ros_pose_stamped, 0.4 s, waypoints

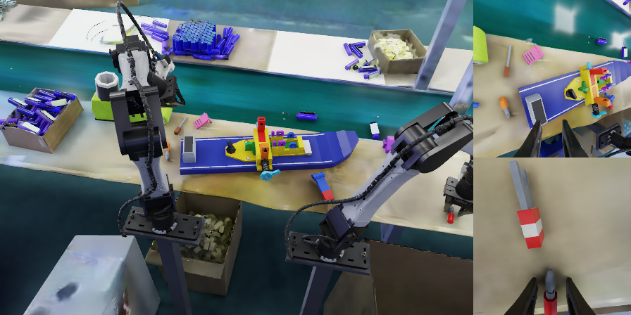R 186 -550 13, 2 1 -100, -27 -96 -2, 34. L 283 242 190, 40 -42 -81, 0 -89 46, 25. Camera -579 -89 970, 66 12 -74, 19 -98 0
right_pose: {position: {x: 0.1856, y: -0.5498, z: 0.0135}, orientation: {x: -0.991, y: 0.135, z: -0.011, w: 0.008}}
right_gripper: {position: 0.0344}
left_pose: {position: {x: 0.2828, y: 0.2422, z: 0.1900}, orientation: {x: 0.951, y: 0.049, z: 0.200, w: 0.231}}
left_gripper: {position: 0.0249}

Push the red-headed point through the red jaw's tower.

right_pose: {position: {x: 0.1855, y: -0.5488, z: 0.0124}, orientation: {x: -0.991, y: 0.135, z: -0.007, w: 0.007}}
right_gripper: {position: 0.0000}
left_pose: {position: {x: 0.2826, y: 0.2424, z: 0.1898}, orientation: {x: 0.951, y: 0.049, z: 0.199, w: 0.230}}
